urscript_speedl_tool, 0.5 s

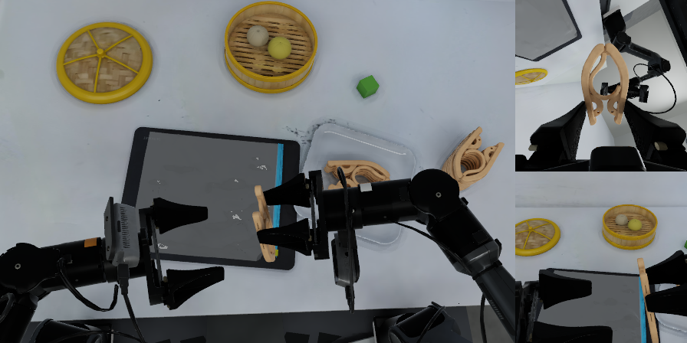R 46 609 157, -97 24 -5, -7 -44 -90, 63. L -38 592 118, 97 13 21, -25 47 85, 100. Camera 901, 5 94 35, 100 -5 0

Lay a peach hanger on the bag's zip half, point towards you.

speedl(in_tool([-0.045, 0.041, 0.000, -0.10, -0.24, 0.08]), a=5) # right
rq_move(109) # right
speedl(in_tool([-0.015, -0.016, 0.031, 0.24, -0.01, -0.02]), a=5) # left
rq_move(0) # left
